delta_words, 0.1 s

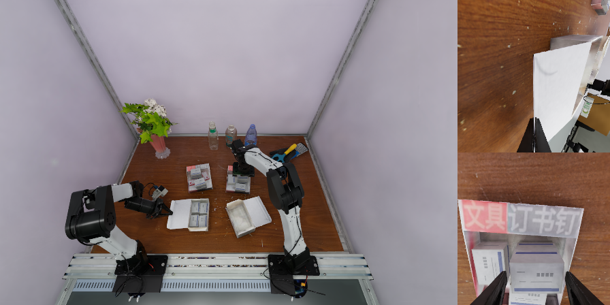R 75 830 531, 1 98 18, 100 0 -3, 64. L -278 841 326, 77 64 -1, 64 -77 1, 1. Camera 889, 0 77 64, 100 0 0

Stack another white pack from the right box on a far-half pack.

R down 6 near 2 tipnear 1 ccw 1 L right 0 close 1
